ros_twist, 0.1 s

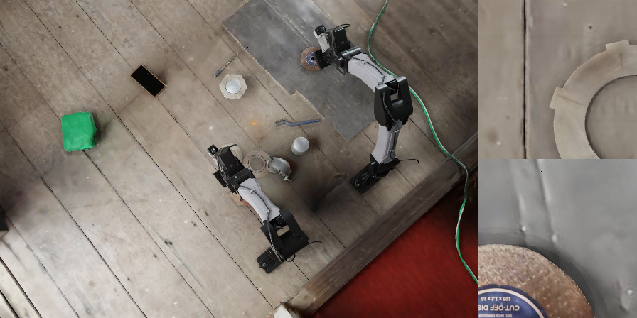R 481 -369 28, 49 -13 -86, -20 -98 3, 44. L 365 209 32, 40 2 -92, 2 -100 -1, 0. Camera 167 309 1461, 13 -11 -98, -63 -78 0

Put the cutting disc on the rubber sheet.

right_twist: {linear: {x: 0.000, y: 0.001, z: -0.018}, angular: {x: 0.00, y: 0.00, z: 0.00}}
right_gripper: {position: 0.043}
left_twist: {linear: {x: -0.003, y: 0.000, z: -0.007}, angular: {x: 0.00, y: 0.00, z: 0.00}}
left_gripper: {position: 0.000}
